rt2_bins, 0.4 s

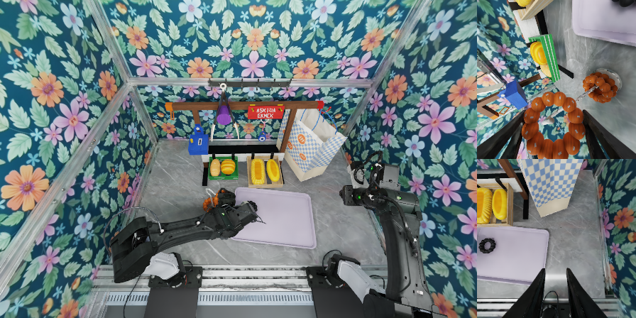R 232 -334 256, 56 1 -83, 0 -100 -1, 33. L 258 135 165, 86 24 -45, -49 18 -85, 76. Camera -127 72 901, 63 -1 -78, 0 -100 1

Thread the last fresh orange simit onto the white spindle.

0 128 128 128 128 128 128 166 128 128 127 128 128 128 59
